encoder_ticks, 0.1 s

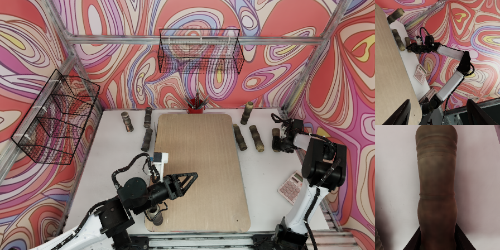R joints -18 118 75 -21 -6 -1, 449 -431 16, 44 -4 -90, -26 -96 -9, 36. L joints -57 38 30 4 5 -61, 156 44 304, 48 -88 -6, -38 -27 88, 69. Camera -112 61 894, 63 -2 -78, -2 -100 1
1843,3396,2897,1813,1984,2042,36,1400,2475,2391,2097,2101,1352,69

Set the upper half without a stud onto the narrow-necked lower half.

1843,3396,2897,1813,1984,2042,30,1401,2482,2391,2170,2058,1309,70
